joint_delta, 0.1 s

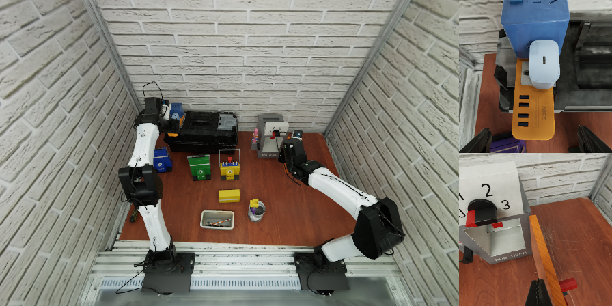R joints 24 85 62 -12 32 21, 426 -218 222, 84 -21 -50, -25 -97 0, 0. L joints 8 118 119 -49 7 9, 551 357 249, 68 -3 -73, -6 -100 -2, 79. Camera -117 68 885, 62 0 -78, 0 -100 1

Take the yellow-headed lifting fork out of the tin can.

R501496492506495493500 L500500500500500500501
